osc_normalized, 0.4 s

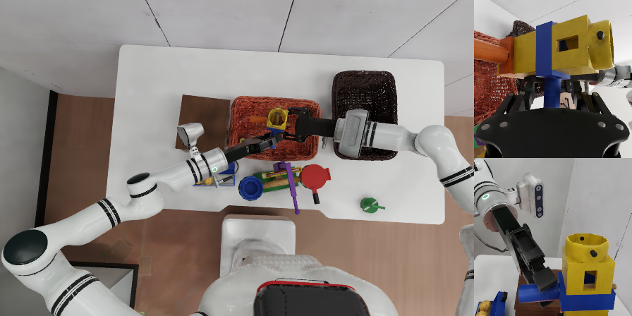R 430 4 258, 18 88 -43, 98 -13 14, 44. L 383 39 288, 44 -85 -29, -18 -40 90, 44. Camera 275 115 955, 8 1 -100, 5 -100 -1

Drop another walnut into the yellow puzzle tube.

[-0.002, 0.000, -0.002, 0.000, 0.000, 0.000, 1.00, -0.114, 0.206, 0.051, 0.021, 0.019, 0.002, -0.47]
